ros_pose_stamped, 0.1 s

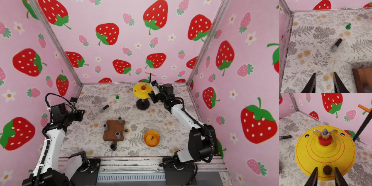R 418 -143 240, 71 54 -46, 60 -80 0, 30. L 290 346 207, 75 -7 -66, -9 -100 0, 30. Camera -126 -56 898, 64 0 -77, -1 -100 -1
right_pose: {position: {x: 0.4179, y: -0.1428, z: 0.2400}, orientation: {x: -0.808, y: -0.273, z: -0.495, w: 0.165}}
right_gripper: {position: 0.0298}
left_pose: {position: {x: 0.2896, y: 0.3460, z: 0.2068}, orientation: {x: 0.910, y: -0.041, z: 0.412, w: 0.021}}
left_gripper: {position: 0.0304}

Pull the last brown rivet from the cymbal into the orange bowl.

right_pose: {position: {x: 0.4287, y: -0.1409, z: 0.2314}, orientation: {x: -0.804, y: -0.270, z: -0.502, w: 0.169}}
right_gripper: {position: 0.0302}
left_pose: {position: {x: 0.2898, y: 0.3460, z: 0.2069}, orientation: {x: 0.910, y: -0.042, z: 0.413, w: 0.022}}
left_gripper: {position: 0.0313}
